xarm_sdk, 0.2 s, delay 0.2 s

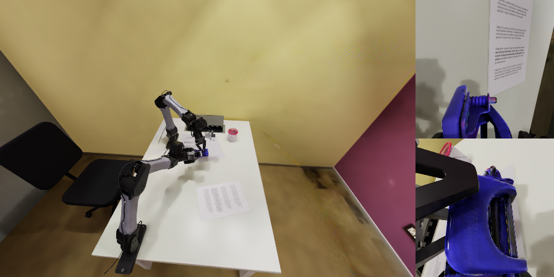R 247 135 135, 61 64 -46, 22 -69 -69, 53. L 299 150 162, 37 -61 -70, 20 -68 70, 61. Camera 384 -560 898, -6 75 -66, 100 8 0
right.set_servo_cartesian([247.2, 135.3, 134.8, -123.8, -34.3, -22.7])
right.set_gripper_position(490)
left.set_servo_cartesian([298.7, 149.8, 161.6, 134.8, -7.3, 23.7])
left.set_gripper_position(562)

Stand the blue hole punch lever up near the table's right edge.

right.set_servo_cartesian([241.3, 128.1, 146.1, -122.8, -34.3, -23.5])
right.set_gripper_position(203)
left.set_servo_cartesian([284.0, 184.3, 186.0, 136.7, -8.5, 23.3])
left.set_gripper_position(572)
